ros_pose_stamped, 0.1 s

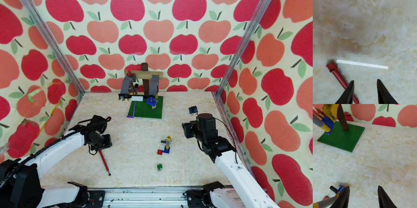R 307 -221 198, 76 22 -60, 26 -97 -3, 45. L 243 229 67, 16 -11 -98, 23 -96 14, 37. Camera -59 -56 798, 65 0 -76, 0 -100 0
right_pose: {position: {x: 0.3072, y: -0.2206, z: 0.1978}, orientation: {x: -0.889, y: -0.109, z: -0.439, w: 0.072}}
right_gripper: {position: 0.0453}
left_pose: {position: {x: 0.2435, y: 0.2293, z: 0.0674}, orientation: {x: 0.988, y: 0.122, z: 0.074, w: 0.062}}
left_gripper: {position: 0.0373}

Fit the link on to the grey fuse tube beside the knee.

right_pose: {position: {x: 0.3155, y: -0.2230, z: 0.2033}, orientation: {x: -0.876, y: -0.108, z: -0.466, w: 0.056}}
right_gripper: {position: 0.0460}
left_pose: {position: {x: 0.2158, y: 0.2572, z: 0.0756}, orientation: {x: 0.970, y: 0.241, z: 0.026, w: 0.015}}
left_gripper: {position: 0.0374}
